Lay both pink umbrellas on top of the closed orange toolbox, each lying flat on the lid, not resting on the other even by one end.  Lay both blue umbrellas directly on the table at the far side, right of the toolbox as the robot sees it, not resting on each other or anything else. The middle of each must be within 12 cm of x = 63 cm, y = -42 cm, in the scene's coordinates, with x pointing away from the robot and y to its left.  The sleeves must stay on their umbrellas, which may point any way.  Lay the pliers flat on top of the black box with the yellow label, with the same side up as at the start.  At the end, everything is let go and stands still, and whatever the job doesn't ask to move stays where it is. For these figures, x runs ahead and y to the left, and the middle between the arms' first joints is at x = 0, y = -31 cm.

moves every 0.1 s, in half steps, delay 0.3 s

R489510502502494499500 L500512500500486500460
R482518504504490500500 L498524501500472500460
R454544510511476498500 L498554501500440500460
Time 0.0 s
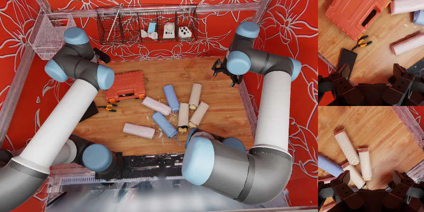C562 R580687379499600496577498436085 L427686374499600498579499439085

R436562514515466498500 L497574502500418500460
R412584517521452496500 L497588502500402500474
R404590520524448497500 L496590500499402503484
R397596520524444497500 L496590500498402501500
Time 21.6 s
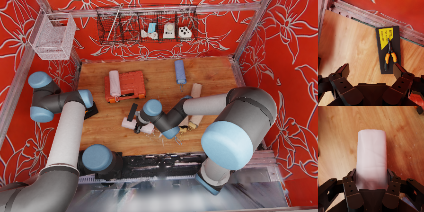C562 R467740354466593513537500593055 L384719353500600500460500592085

R478438639501570502490
R479454643501572502490
R477468644501572502490
R477492649501570502490
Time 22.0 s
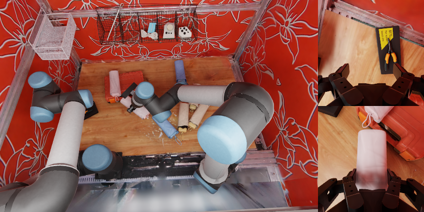C562 R463729379475593526573500568055 L384719353500600500460500592085

R476508647500570500490
R480526638500554500490
R480534626503538501490
R486528591503516501490
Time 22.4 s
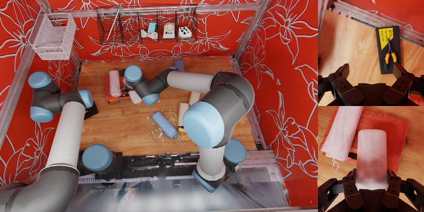C562 R459728402487593534594500535055 L384719353500600500460500592085

R491518565501508502490
R497504530
R499498517
R499494506
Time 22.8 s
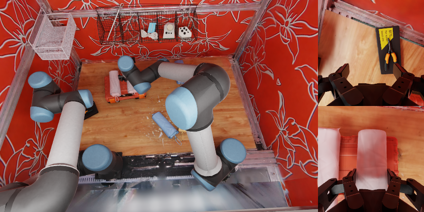C562 R457734419493593536598499519055 L384719353500600500460500592085

R499494506
R500496504
R500496504
R499496503
R499496503
hold
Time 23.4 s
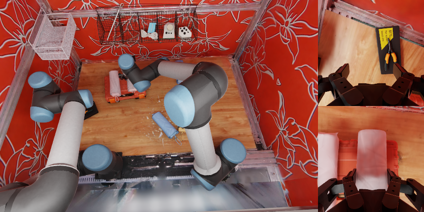C562 R457734421493593536598500519055 L384719353500600500460500592085

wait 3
R500508500
R500518500
R500528500
R502532499
R501530497
R502524496
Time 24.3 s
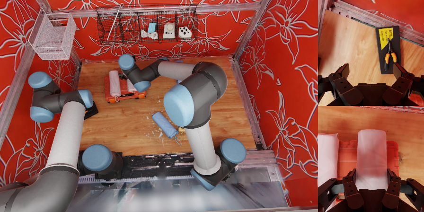C562 R456735421493593536598500519056 L384719353500600500460500592085

R502516496499500498530
R502512496499500498530
R502510496499500498530
R501510497499498498521
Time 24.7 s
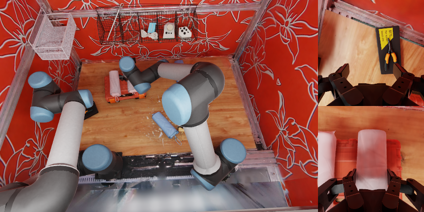C562 R456738422492593537598501519055 L384719353500600500460500592085

R501508497499498498508
R501506497
R501504497
hold
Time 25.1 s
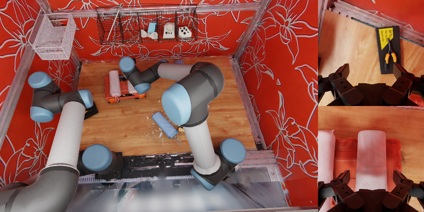C562 R456739422493593536598500520085 L384719353500600500460500592085

hold
R501488494
R503476489
R506440472
R511414460
R536424430501498502500
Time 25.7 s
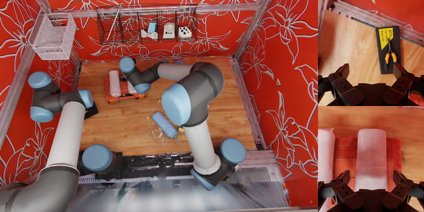C562 R457738421493593536598500520085 L384719353500600500460500592085

R560456408501494502500
R579492392501484502500
R580508394501476502500
R582520394501472502500
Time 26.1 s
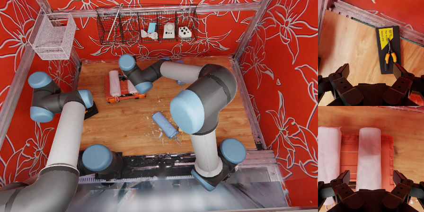C562 R463728409493593536598500521085 L384719353500600500460500592085

R585520395501474502500
R585520395500474500500
R585520395500472500500
R583520396503472501500
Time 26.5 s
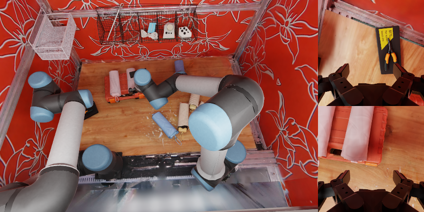C562 R478731389487593534593500536085 L384719353500600500460500592085

R583520396503472501500
R584522398501474502500
R586522396501474502500
R577520405501482502500
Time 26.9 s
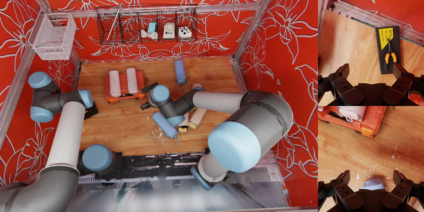C562 R493736369481593531585500552085 L384719353500600500460500592085

R571518413501488502500
R550512440
R534508460
R514502484
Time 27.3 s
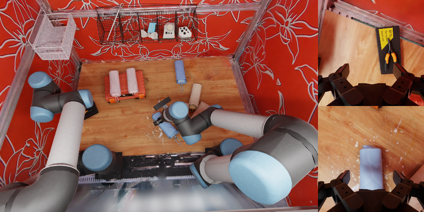C562 R508741351477593528578500563085 L384719353500600500460500592085

R506500494
hold
hold
hold
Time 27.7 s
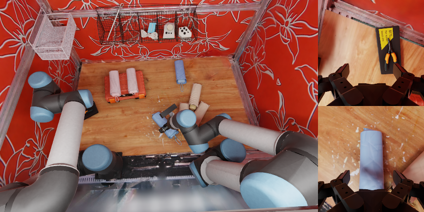C562 R512742346476593528577500563085 L384719353500600500460500592085

R496508505
R492518510
R485542517
R481560522502498499500
R481566519
R485556517
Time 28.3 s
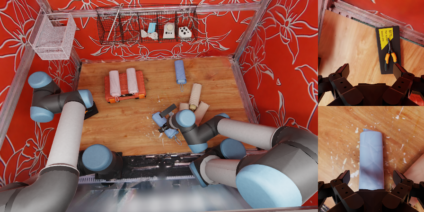C562 R511745347476593528577500563085 L384719353500600500460500592085

R489538509
R493526507
R497512502500500500460
R498504504500500500460
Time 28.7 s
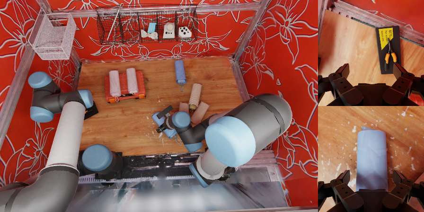C562 R508756351477593529577500564085 L384719353500600500460500592085

R499500503500500500460
R499500503500500500460
R498500501500500500460
R498500501500500500460
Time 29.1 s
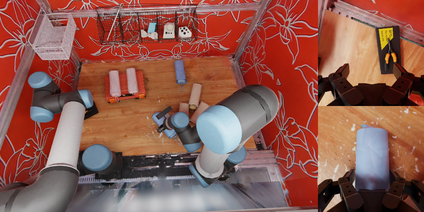C562 R508757351477593528577500564059 L384719353500600500460500592085

R498484501500500500460
R500470500
R499440517
R500420533
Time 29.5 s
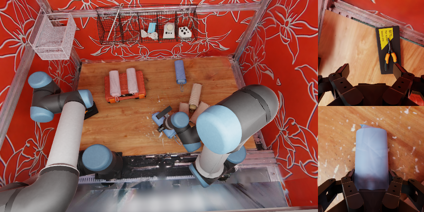C562 R508757351477593528577500564059 L384719353500600500460500592085

R502430586501510502490
R505456622501516502490
R507482651501526502490
R508484648500530500490
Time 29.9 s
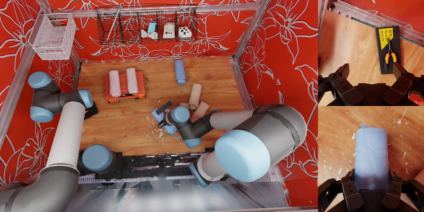C562 R508745356477593528578500563059 L384719353500600500460500592085

R509486650500534500490
R508486648500534500490
R509488650500534500490
R509490650500534500490
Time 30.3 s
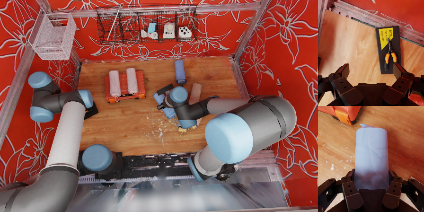C562 R509742384482593532588500548059 L384719353500600500460500592085

R509498650500534500490
R508506648502534499490
R509522646500534500490
R509530646500532500490
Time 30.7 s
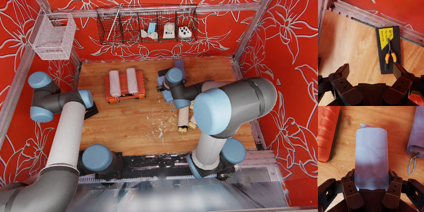C562 R511740411490593535596500528059 L384719353500600500460500592085

R508540637500524500490
R509542627500516500490
R508534592500508500490
R506522562
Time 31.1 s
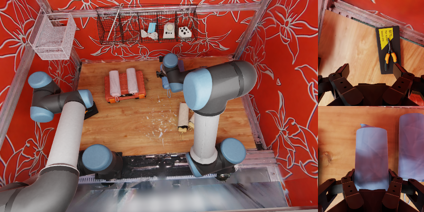C562 R512745438497593536600500509059 L384719353500600500460500592085

R501508528
R501504513
hold
hold
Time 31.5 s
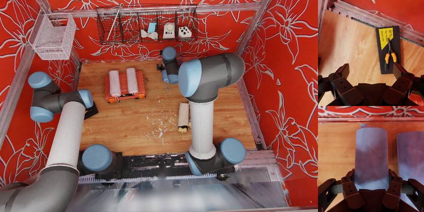C562 R513750451498593537600500505059 L384719353500600500460500592085

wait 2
R501510502
R500518500
R500526500
R500530500
R500526500
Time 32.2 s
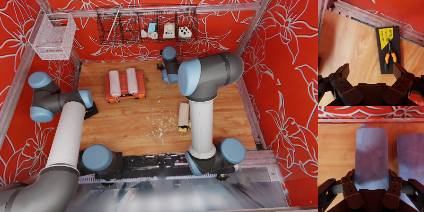C562 R513752451498593537600500505059 L384719353500600500460500592085

R501518497
R501510497500500500526
R501506497500500500526
R501504497500500500526
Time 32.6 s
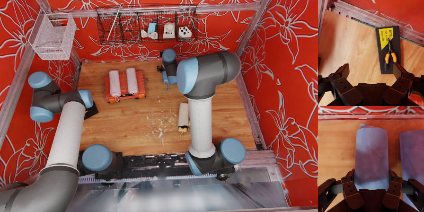C562 R513756452498593537600500505059 L384719353500600500460500592085

R501502497500500500519
R501502497500500500506
hold
hold
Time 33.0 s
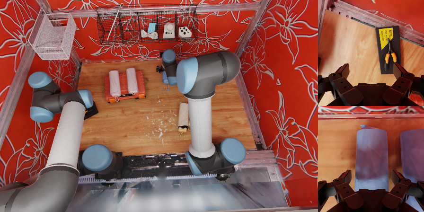C562 R513756452498593537600500505085 L384719353500600500460500592085

R500490493
R500476488
R501440476
R499414465
R496392441
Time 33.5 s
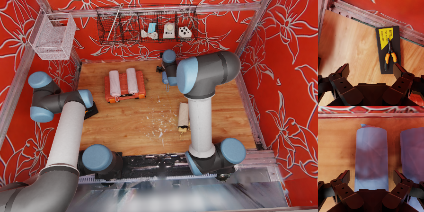C562 R513754450498593537600500505085 L384719353500600500460500592085

R490390424
R488392406
R485398401
R485402396
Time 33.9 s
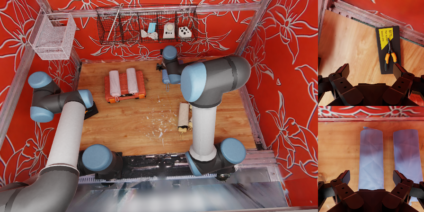C562 R513739441498593537600500505085 L384719353500600500460500592085

R482402396
R484410404
R487418411
R491442437
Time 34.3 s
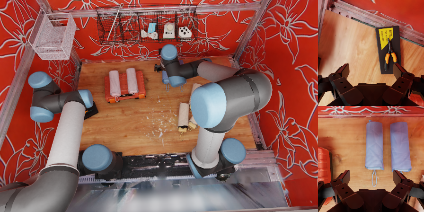C562 R511721423498593537600500505085 L384719352500600500460500592085

R494460457
R496484482
R498492489
R498498497
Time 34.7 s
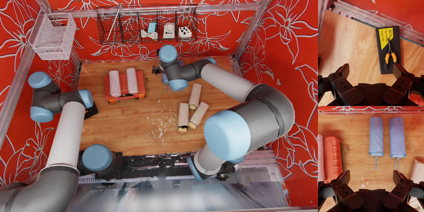C562 R509710410498593537600500505085 L384719352500600500460500592085

R498496497
R499496498
hold
hold
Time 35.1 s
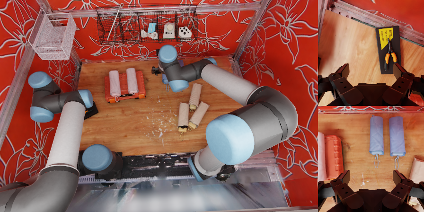C562 R509709409498593537600500505085 L384719352500600500460500592085

hold
hold
hold
hold
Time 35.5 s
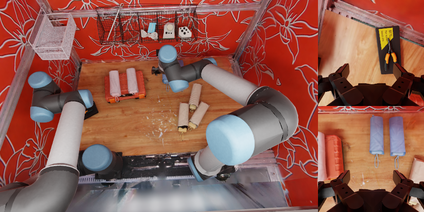C562 R509709409498593537600500505085 L384719352500600500460500592085

hold
hold
hold
hold
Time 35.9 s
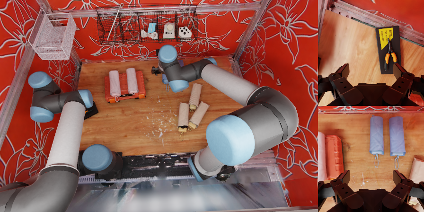C562 R509709409498593537600500505085 L384719352500600500460500592085

hold
hold
hold
hold
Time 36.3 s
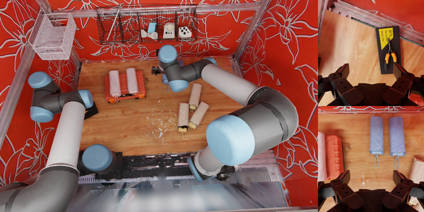C562 R509709409498593537600500505085 L384719352500600500460500592085

done
